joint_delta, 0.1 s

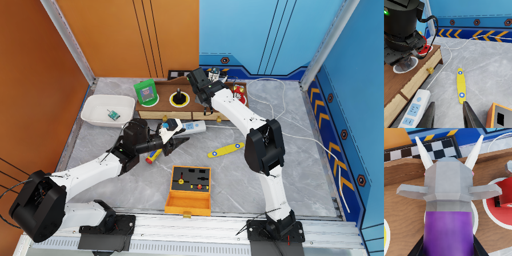R joints 33 126 117 -49 30 40, 495 -70 167, 64 -16 -75, -25 -97 -1, 47. L joints -33 73 35 21 29 17, 281 30 205, 45 -85 -27, -89 -43 -14, 34. Camera -134 -26 905, 54 4 -84, 4 -100 -2

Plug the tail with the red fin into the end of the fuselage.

R500500500500500500454 L500500500500500500499
